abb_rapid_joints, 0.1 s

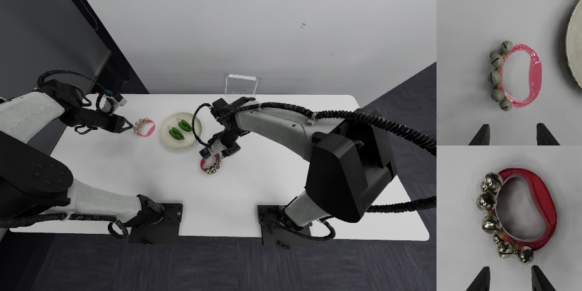R joints 37 109 76 -59 -20 -90, 236 -2 65, -22 25 -94, 80 60 -3, 38. L joints 34 103 77 -50 20 51, 350 418 112, 39 -15 -91, -34 -94 0, 41. Camera 60 2 568, 39 2 -92, 2 -100 -1
T_ROB_R: MoveAbsJ [37.0,108.8,76.3,-59.1,-19.6,-89.9], vmax, fine, tool0;
T_ROB_R: g_MoveTo 37.9;
T_ROB_L: MoveAbsJ [33.9,102.7,77.4,-49.9,19.9,51.3], vmax, fine, tool0;
T_ROB_L: g_MoveTo 41.0;

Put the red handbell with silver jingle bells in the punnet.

T_ROB_R: MoveAbsJ [44.3,102.2,73.0,-56.8,-19.3,-79.0], vmax, fine, tool0;
T_ROB_R: g_MoveTo 38.4;
T_ROB_L: g_MoveTo 40.2;
